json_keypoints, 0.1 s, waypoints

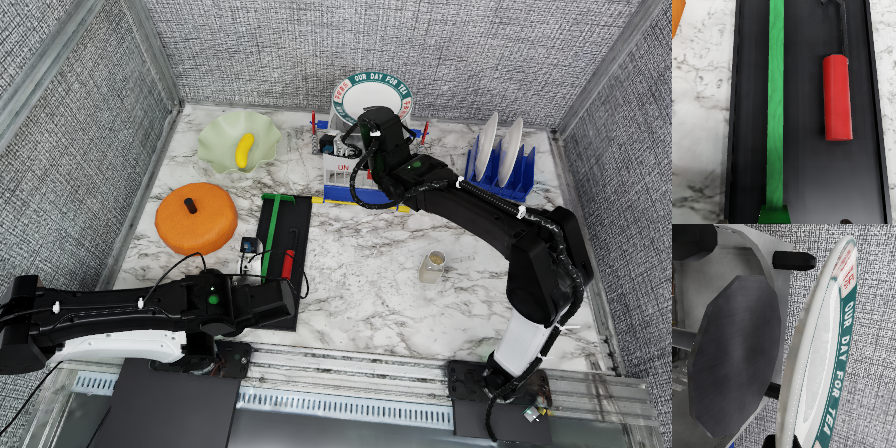R 452 -13 258, 92 13 -38, 37 6 93, 5. L 138 203 96, 62 1 -79, 1 -100 0, 49. Camera -161 22 871, 51 3 -86, 9 -100 1
{"right": {"points": [341.8, -28.5, 303.2, 447.4, -13.8, 246.8, 456.5, -12.4, 269.5]}, "left": {"points": [63.4, 202.3, 189.8, 138.1, 168.7, 95.6, 137.2, 237.7, 95.5]}}

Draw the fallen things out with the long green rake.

{"right": {"points": [345.7, -68.2, 314.3, 451.6, -53.7, 258.9, 459.2, -52.3, 277.4]}, "left": {"points": [54.9, 200.3, 167.2, 130.1, 165.5, 73.6, 129.5, 235.4, 73.3]}}
